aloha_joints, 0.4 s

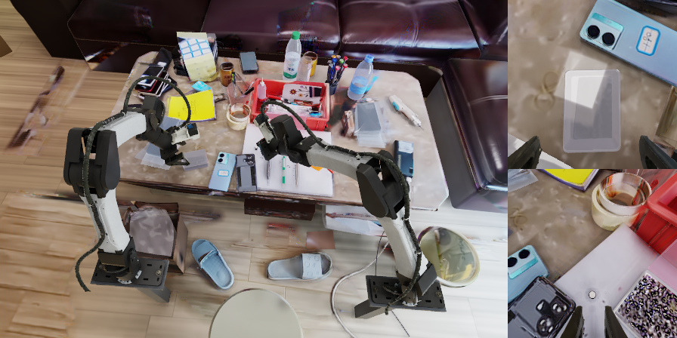R joints 44 135 103 -8 0 0, 453 42 83, 55 54 -64, 70 -71 0, 20. L joints -2 113 79 -44 28 66, 399 307 69, 16 -47 -87, -94 -33 0, 86. Camera -198 31 944, 53 3 -85, 7 -100 1
[-0.036, 1.968, 1.371, -0.772, 0.480, 1.145, 0.92, 0.769, 2.360, 1.802, -0.138, -0.008, -0.001, 0.21]

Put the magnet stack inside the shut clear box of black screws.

[-0.037, 1.968, 1.371, -0.772, 0.480, 1.145, 0.91, 0.768, 2.365, 1.804, -0.144, -0.007, 0.001, 0.21]
